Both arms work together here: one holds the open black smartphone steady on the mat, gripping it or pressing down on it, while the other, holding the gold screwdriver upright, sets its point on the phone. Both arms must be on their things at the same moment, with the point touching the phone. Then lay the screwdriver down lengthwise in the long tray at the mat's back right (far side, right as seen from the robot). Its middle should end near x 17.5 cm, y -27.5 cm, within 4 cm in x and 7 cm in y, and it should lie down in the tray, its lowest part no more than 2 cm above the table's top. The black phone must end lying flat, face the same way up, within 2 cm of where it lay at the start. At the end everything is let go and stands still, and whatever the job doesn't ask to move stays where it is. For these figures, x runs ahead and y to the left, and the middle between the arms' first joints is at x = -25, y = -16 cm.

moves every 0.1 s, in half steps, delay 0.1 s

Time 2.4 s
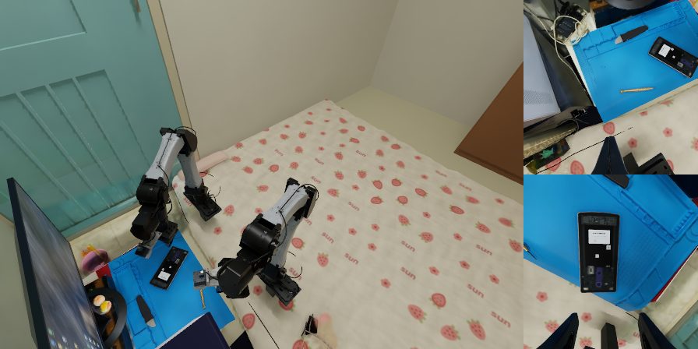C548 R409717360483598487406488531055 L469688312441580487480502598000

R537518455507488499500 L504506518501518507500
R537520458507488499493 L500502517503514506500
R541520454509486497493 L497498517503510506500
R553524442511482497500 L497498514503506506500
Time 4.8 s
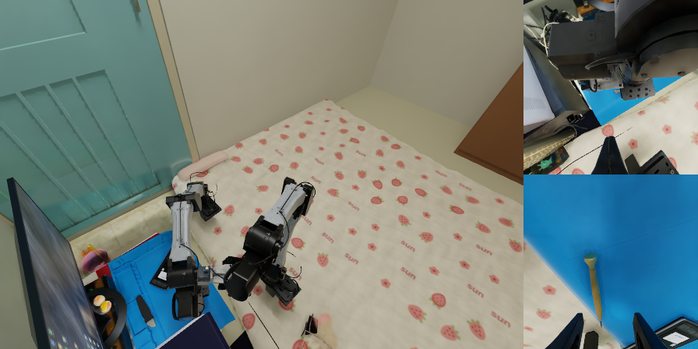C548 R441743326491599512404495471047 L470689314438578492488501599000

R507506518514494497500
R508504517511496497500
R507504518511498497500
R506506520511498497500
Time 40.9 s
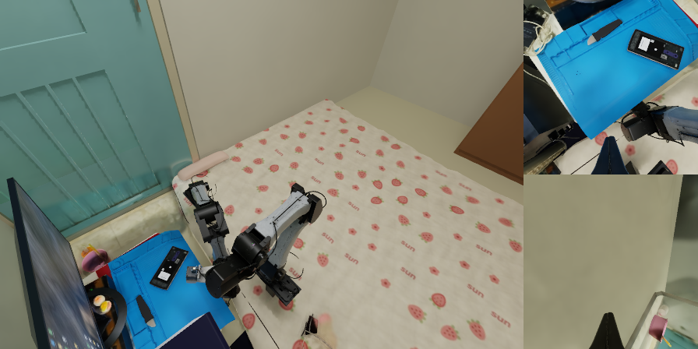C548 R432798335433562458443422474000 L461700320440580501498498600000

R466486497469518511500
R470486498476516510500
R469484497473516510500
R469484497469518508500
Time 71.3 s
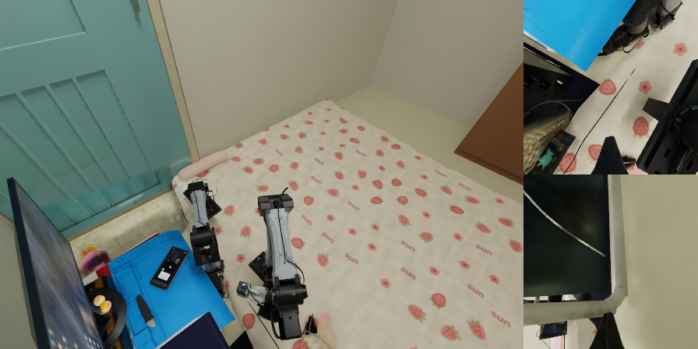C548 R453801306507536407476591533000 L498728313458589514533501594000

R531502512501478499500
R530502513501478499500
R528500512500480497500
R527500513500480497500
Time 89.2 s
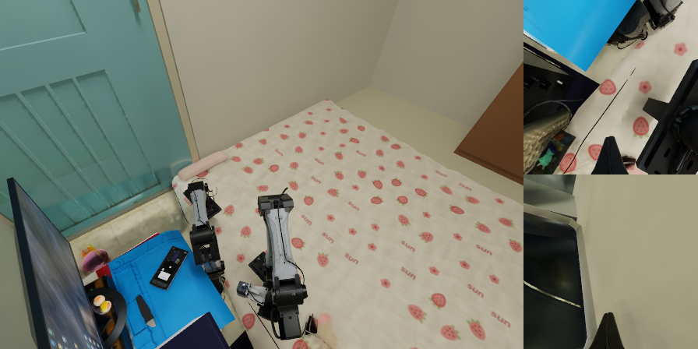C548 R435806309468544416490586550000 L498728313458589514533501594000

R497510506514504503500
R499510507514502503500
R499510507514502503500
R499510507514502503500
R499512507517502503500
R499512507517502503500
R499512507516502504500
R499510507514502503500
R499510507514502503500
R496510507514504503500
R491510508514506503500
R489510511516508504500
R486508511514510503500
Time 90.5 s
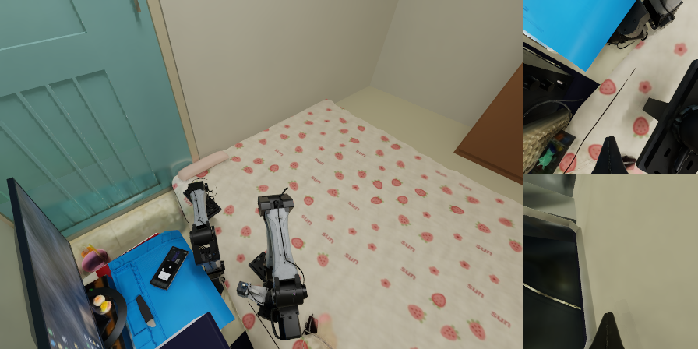C548 R434806310467544417490586550000 L498728313458589514533501594000

R484508513514510503500
R484508513514510503500
R484506513513510504500
R483506514514510506500
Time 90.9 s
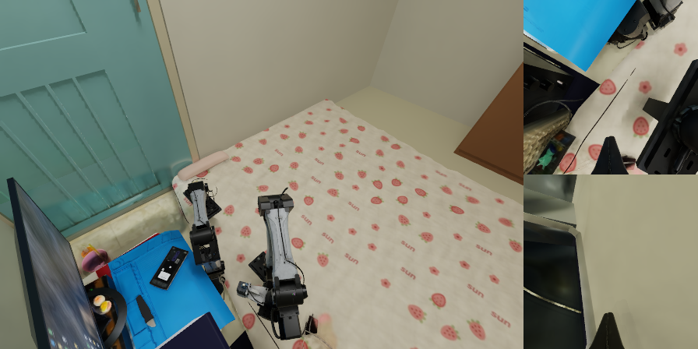C548 R433806310464544418492586550000 L498728313458589514533501594000

R480506514514510506500
R480508514516510504500
R481508515516510504500
R479508515514512503500
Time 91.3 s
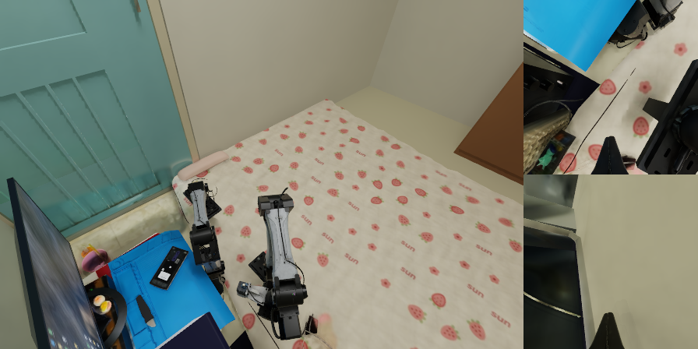C548 R432805311462544419493586550000 L498728313458589514533501594000

R477506517514512503500
R477506517514512503500
R476506515513512504500
R476506515514512506500
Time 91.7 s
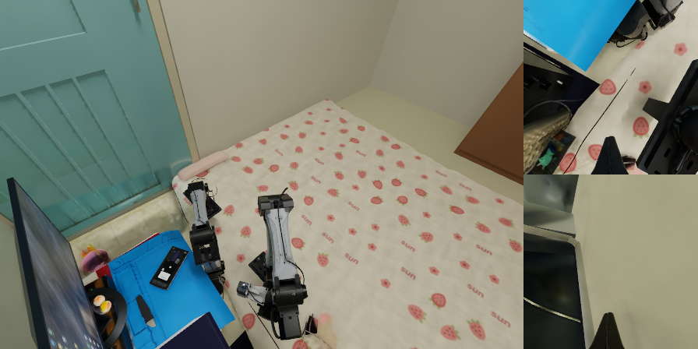C548 R430805312459543420494587550000 L498728313458589514533501594000

R476504515513512504500
R474506517514512503500
R477506514514510503500
R480506514514508503500
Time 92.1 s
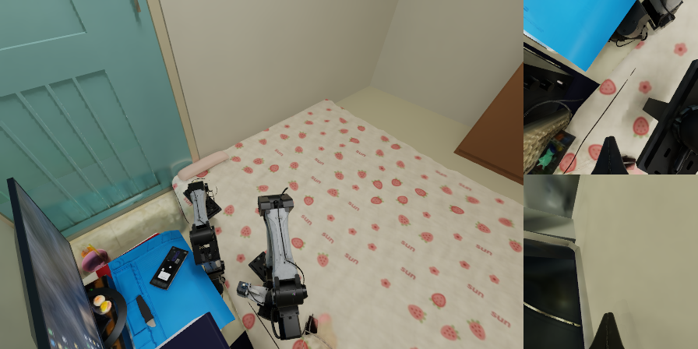C548 R429805312456543421495587550000 L498728313458589514533501594000

R482506513514506503500
R483506511514506503500
R483506511514506503500
R483506511514506503500
R484504510514506503500
R484506510514506503500
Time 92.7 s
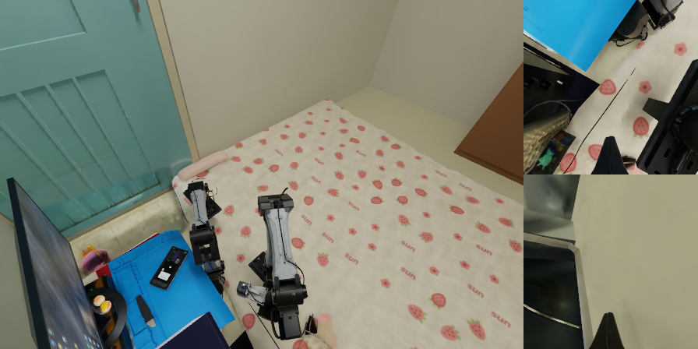C548 R429805313455543422496586550000 L498728313458589514533501594000

R486504508511504503500
R489504506511504503500
R489504506511504503500
R489504506511504503500
R489504506510504501500
R489504506510504501500
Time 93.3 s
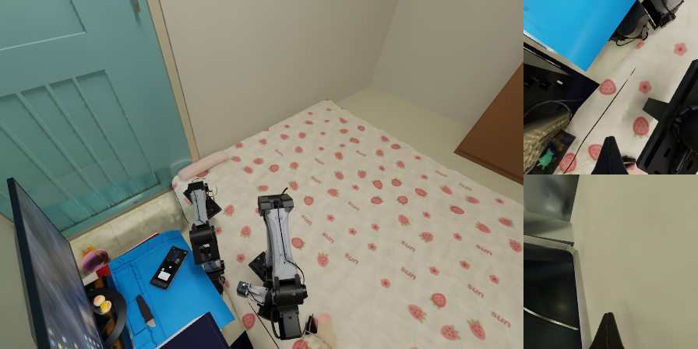C548 R428805313454544423496586551000 L498728313458589514533501594000

R489502503510502501500
R490502501510502501500
R490496501506502503500
R490490499501502504500
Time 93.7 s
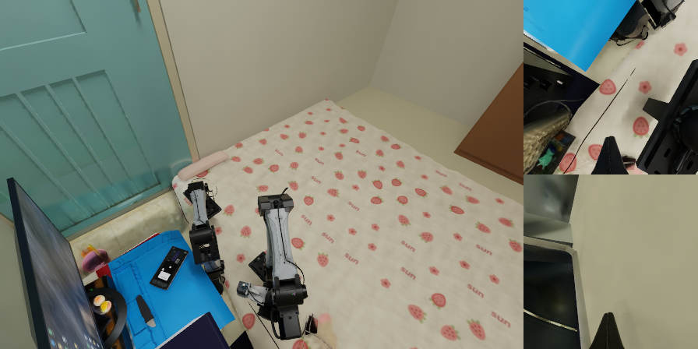C548 R428806314454544423496586552000 L498728313458589514533501594000

R489486497500502506500
R489484497497502506500
R487480496493502507500
R489474494490502507500
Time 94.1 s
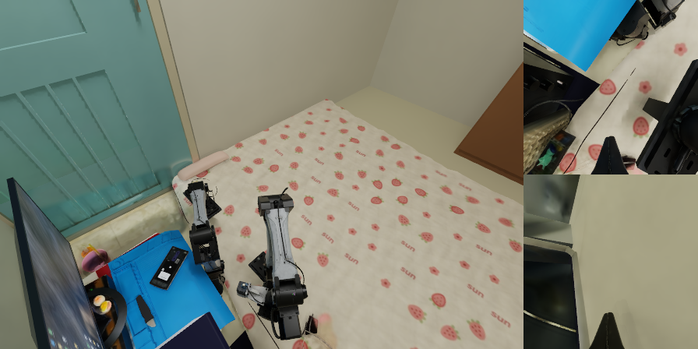C548 R427805314453544423494585552000 L498728313458589514533501594000

R490470490487502507500
R490470490486502506500
R490474493487502504500
R487478498489504503500
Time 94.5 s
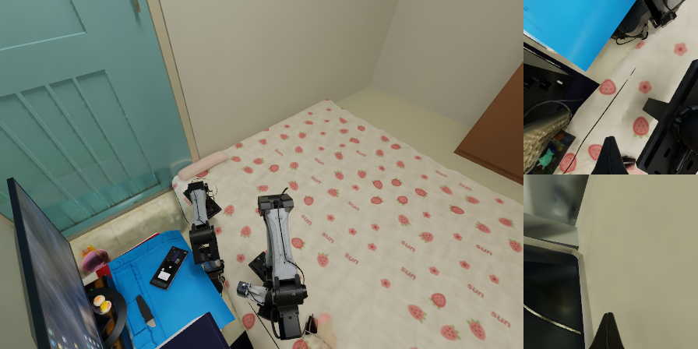C548 R427803313451540422492587550000 L498728313458589514533501594000

R486482503489504503500
R486484503490504501500
R486486503490504501500
R486488506490504501500
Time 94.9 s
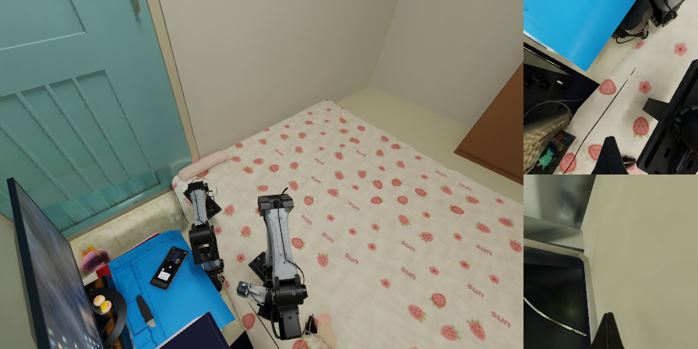C548 R425801314450537422492588547000 L498728313458589514533501594000

R484488507491502503500
R484490507491502503500
R487490504490502501500
R492490500490502499500
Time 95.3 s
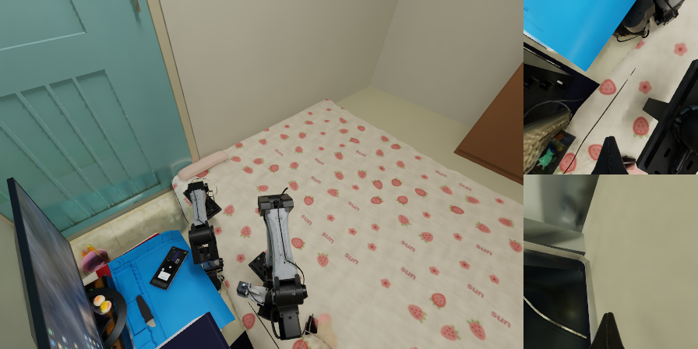C548 R424800315449536422491588547000 L498728313458589514533501594000

R492492500490502499500
R492492500492502500500
R492492500490502499500
R493492499490502499500
R493492499490502499500
R493492499490502499500
R499492496490496499500
R504492493490492499500
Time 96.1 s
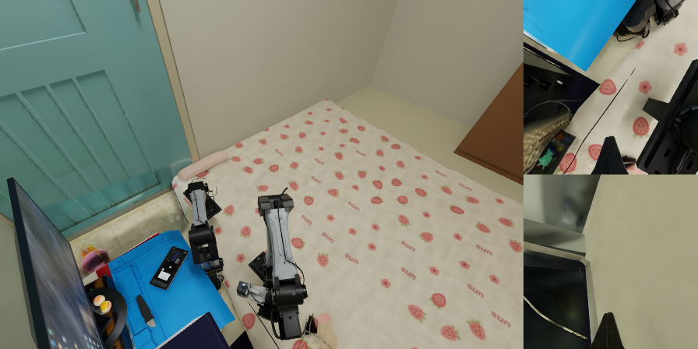C548 R424800315449535422491588546000 L498728313458589514533501594000

R506494492493492499500
R513498490496488499500
R517500489497484497500
R517500489496486496500
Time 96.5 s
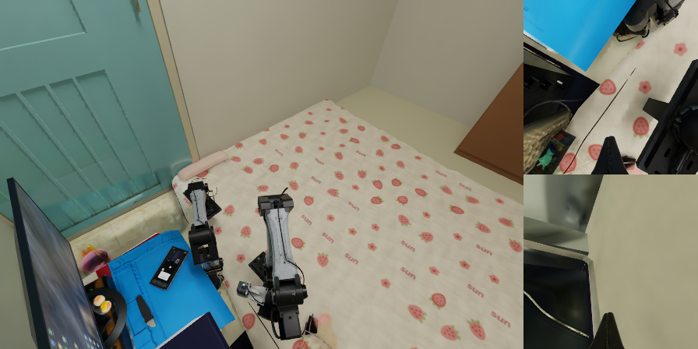C548 R424799314450534420489589545000 L498728313458589514533501594000

R518500487496484496500
R521498487494482497500
R520498489494484497500
R520498489494484497500
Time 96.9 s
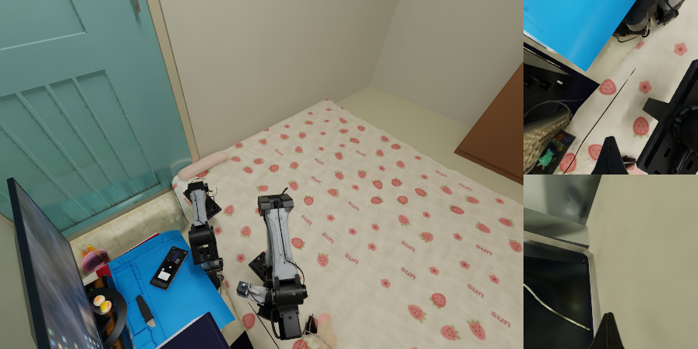C548 R426799313454534418487589544000 L498728313458589514533501594000

R523500489496482496500
R523500489496484496500
R524502490496482496500
R524500490497482497500
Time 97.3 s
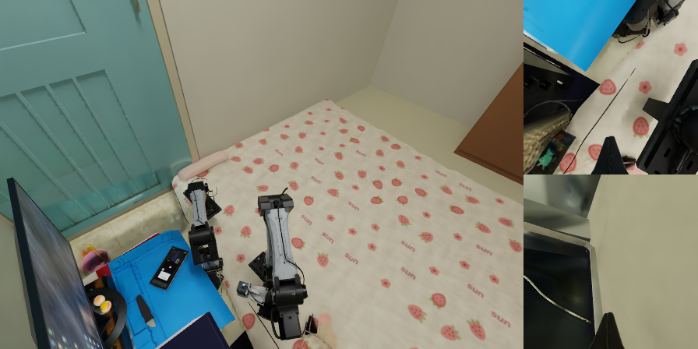C548 R428799312459535416485589544000 L498728313458589514533501594000

R524500490497482497500
R526502492497482497500
R526502492497482497500
R524502493496484496500
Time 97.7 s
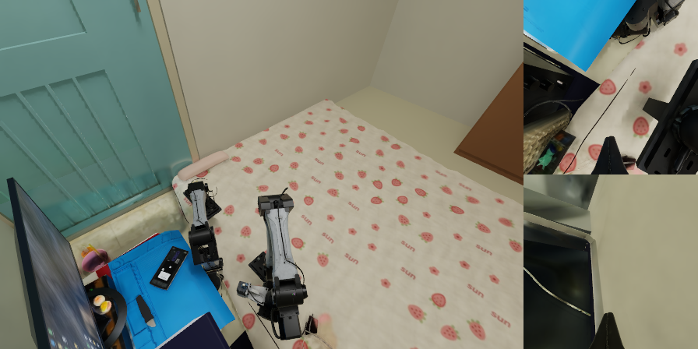C548 R431800311463536414483588544000 L498728313458589514533501594000

R527502493496482496500
R527504493499482496500
R525504495499482496500
R527506496500482497500
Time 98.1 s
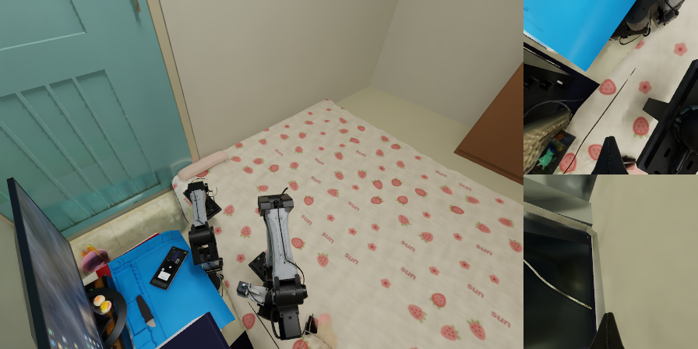C548 R433800311468536412482588543000 L498728313458589514533501594000

R528508497501482496500
R525508497500484497500
R523512500504484496500
R523518503507486496500
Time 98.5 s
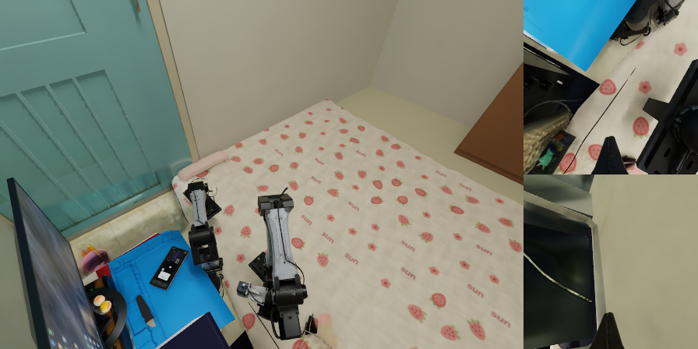C548 R435801310472537411481588543000 L498728313458589514533501594000

R518518504507488496500
R516522507511490497500
R515526510513490496500
R514524509513490496500
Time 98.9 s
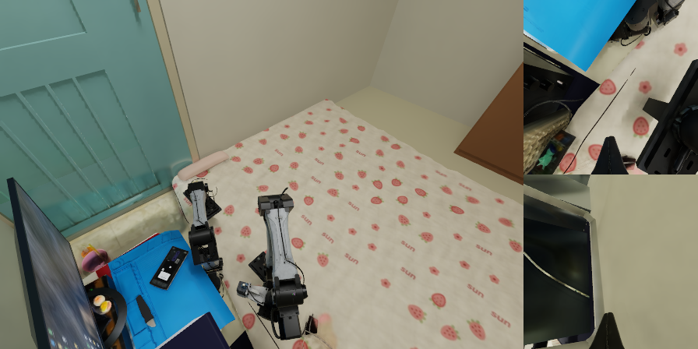C548 R436802311475540412480587545000 L498728313458589514533501594000

R516522507513492496500
R516522507514492494500
R516516504511492494500
R516516504513492493500
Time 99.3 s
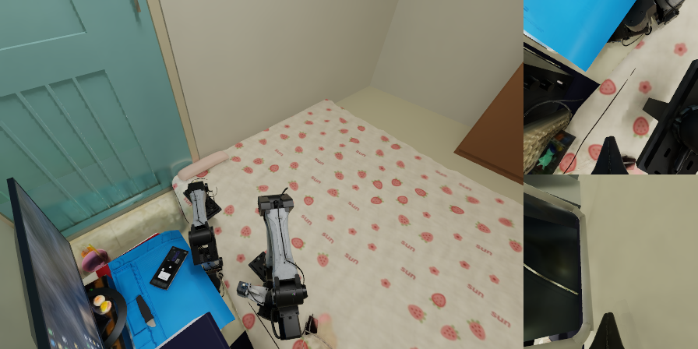C548 R436805312476544414479585549000 L498728313458589514533501594000

R516520507516494493500
R514522509516494493500
R513520507517494494500
R514520506516494496500
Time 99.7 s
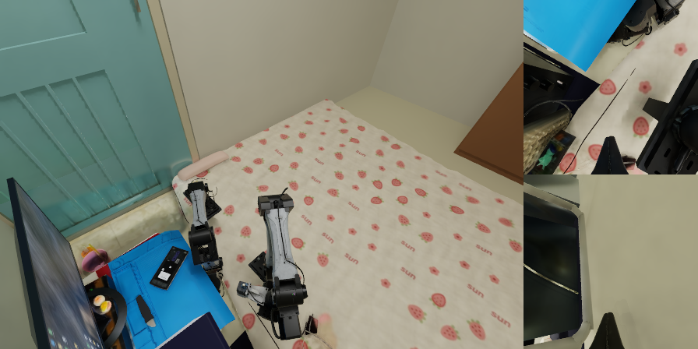C548 R437805312477545414480585549000 L498728313458589514533501594000

R514518506516494496500
R513518504514494494500
R513516504513494496500
R513516504513494496500
R513516504514494497500
R513518504516494496500
R508518506514496497500
R504514507511498497500
R499512507511502497500
R494514508511504500500
R490514510511506500500
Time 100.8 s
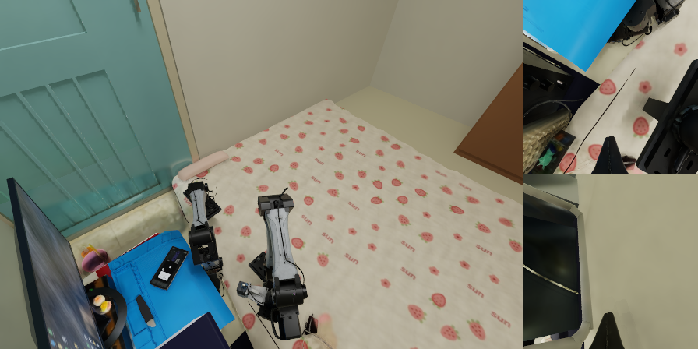C548 R437806312477545414481585550000 L498728313458589514533501594000

R486512511510508501500
R483512514511510503500
R480512514511510503500
R479510515510510504500
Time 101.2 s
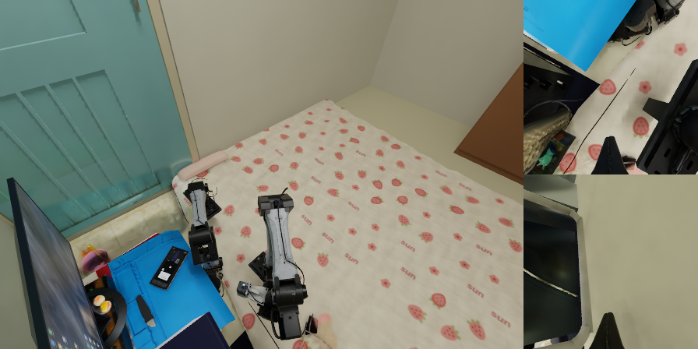C548 R435806313474545414482585550000 L498728313458589514533501594000

R479510515510510504500
R479510515510510504500
R479510515510512504500
R479510515510512504500
